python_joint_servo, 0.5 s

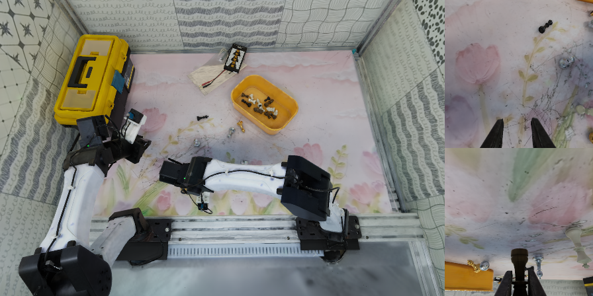R joints 74 122 94 -55 28 -106, 192 92 65, 47 -3 -88, 2 100 -2, 14. L joints 10 60 39 -38 23 34, 267 285 130, 54 -32 -77, -50 -86 1, 27. Camera -36 24 838, 36 1 -93, -1 -100 -2
right.servo_j([1.295, 2.132, 1.643, -0.957, 0.497, -1.858])
right.gripper.move(0.014)
left.servo_j([0.181, 1.046, 0.687, -0.657, 0.404, 0.596])
left.gripper.move(0.027)

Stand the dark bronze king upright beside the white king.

right.servo_j([1.298, 2.146, 1.639, -0.904, 0.516, -1.887])
right.gripper.move(0.000)
